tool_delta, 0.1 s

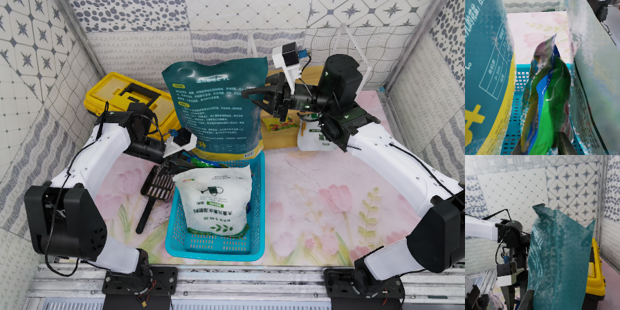R 23 434 449, -99 -3 16, 16 12 98, 18. L -112 627 379, 86 50 -8, -9 0 -100, 27. Camera 842, -2 84 55, 100 3 0

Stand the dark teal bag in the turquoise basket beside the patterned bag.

R486507500503502498482 L500500500500500500495
